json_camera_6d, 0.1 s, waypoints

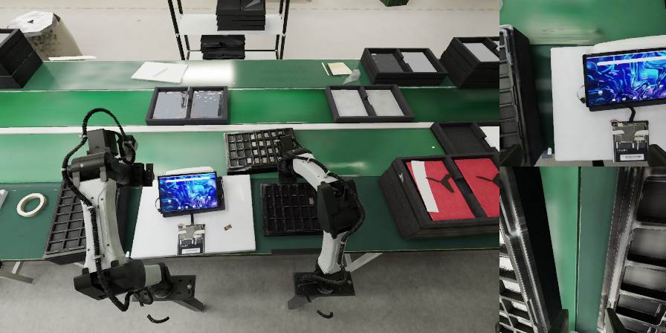R 145 39 1074, -3 27 96, 7 96 -27, 28. L -354 32 795, -3 12 99, 100 -1 4, 94. Camera 990, 1 -55 -83
{"right": {"position": [0.145, 0.039, 1.074], "rotation": [0.997, -0.059, 0.044, 0.068, 0.960, -0.271], "gripper": 0.028}, "left": {"position": [-0.354, 0.032, 0.795], "rotation": [-0.014, -0.993, 0.120, 0.999, -0.010, 0.036], "gripper": 0.094}}

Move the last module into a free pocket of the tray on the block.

{"right": {"position": [0.180, 0.056, 1.041], "rotation": [0.996, -0.046, 0.076, 0.064, 0.963, -0.262], "gripper": 0.028}, "left": {"position": [-0.354, 0.032, 0.795], "rotation": [-0.014, -0.993, 0.120, 0.999, -0.010, 0.035], "gripper": 0.094}}
